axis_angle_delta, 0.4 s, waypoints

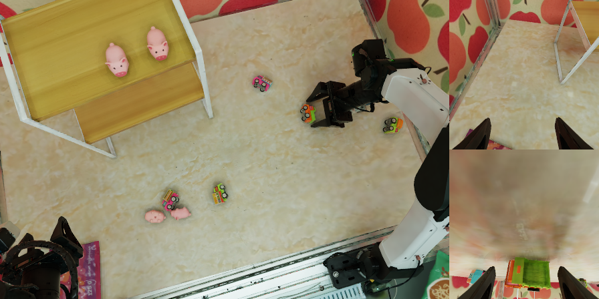R 402 -301 24, 9 50 -86, -99 16 -1, 70. L 279 352 183, 81 15 -57, 18 -98 0, 70. Camera 235 -2 769, 18 -5 -98, -27 -96 0

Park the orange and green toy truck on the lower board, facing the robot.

right position: 0.0 0.6 -0.5; rotation: -0.03 0.19 0.98 1.2; gripper: 7.0
left position: 0.0 0.0 0.0; rotation: -0.29 0.61 -0.74 0.5; gripper: 7.0
